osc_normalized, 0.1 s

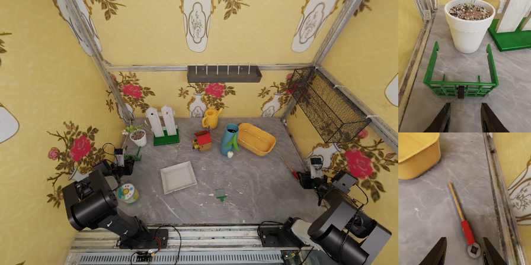R 260 -472 81, 77 -4 -63, -1 -100 4, 40. L 359 460 53, 85 -7 -52, -6 -100 4, 35. Camera -59 61 802, 64 0 -77, -1 -100 -1

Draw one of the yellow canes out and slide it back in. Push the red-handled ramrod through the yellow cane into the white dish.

[0.029, -0.026, -0.033, 0.009, 0.018, 0.009, 0.09, 0.010, -0.035, 0.068, 0.007, -0.002, -0.051, 0.21]
